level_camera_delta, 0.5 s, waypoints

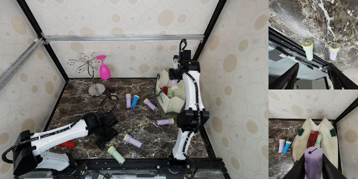R 263 578 600, -3 81 58, 100 1 4, 35. L -129 760 231, 24 97 -10, 67 -9 74, 78. Camera 878, 1 77 64, 100 -1 0

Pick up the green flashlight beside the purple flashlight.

R503500500500501499485 L483510490496498510499
